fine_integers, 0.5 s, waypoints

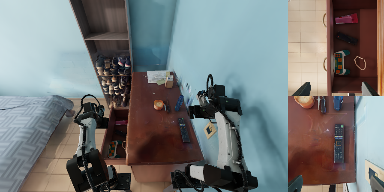R 270 -274 305, 45 1 -89, -3 -100 -2, 94. L 301 325 160, 41 1 -91, -2 -100 -2, 71. Camera -96 43 839, 70 -1 -72, -2 -100 0
26994,-27437,30460,-30420,505,-7251,9400,30083,32502,15952,-30507,346,-6609,7076

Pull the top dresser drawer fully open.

26993,-27436,30461,-30419,505,-7252,9400,32006,36827,-3462,-30443,522,-5136,6964
